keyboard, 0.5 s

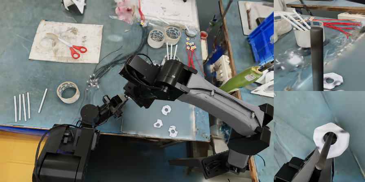R 56 563 224, -25 94 22, 78 33 -53, 30. L 44 652 247, 79 5 62, 61 13 -78, 7. Camera 744, 12 91 39, 99 -13 0

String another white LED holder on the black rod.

R> a4 f8 w7 k1 e2 l1 x5 L> x7
